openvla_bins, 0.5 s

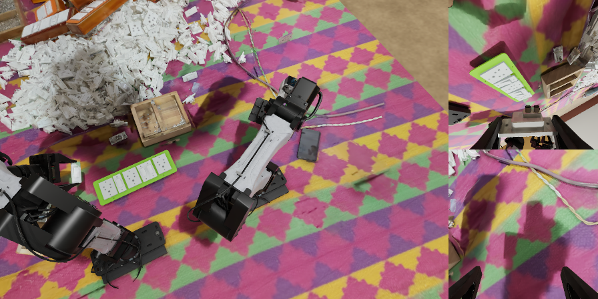R 131 -97 853, -12 -16 98, 91 37 17, 86. L -398 62 754, 38 -1 92, -11 -99 3, 55. Camera 864, 1 -42 -91

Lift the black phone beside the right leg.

169 133 140 88 149 120 234 99 153 126 120 123 142 114
